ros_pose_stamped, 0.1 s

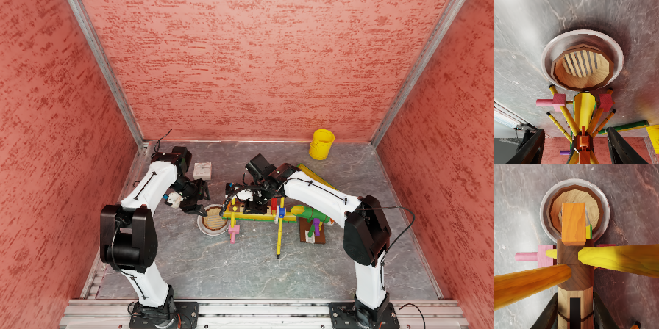R 308 57 123, 4 47 -88, 100 -8 0, 28. L 309 198 133, -5 -45 -89, 100 -8 -2, 61. Camera -116 61 883, 63 -1 -77, 0 -100 1
right_pose: {position: {x: 0.3084, y: 0.0568, z: 0.1232}, orientation: {x: -0.714, y: -0.657, z: -0.179, w: 0.163}}
right_gripper: {position: 0.0278}
left_pose: {position: {x: 0.3094, y: 0.1978, z: 0.1333}, orientation: {x: 0.714, y: 0.660, z: -0.176, w: 0.151}}
left_gripper: {position: 0.0610}

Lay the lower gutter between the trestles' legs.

right_pose: {position: {x: 0.3062, y: 0.0570, z: 0.1207}, orientation: {x: -0.715, y: -0.656, z: -0.176, w: 0.167}}
right_gripper: {position: 0.0399}
left_pose: {position: {x: 0.3094, y: 0.1979, z: 0.1334}, orientation: {x: 0.714, y: 0.660, z: -0.176, w: 0.151}}
left_gripper: {position: 0.0611}
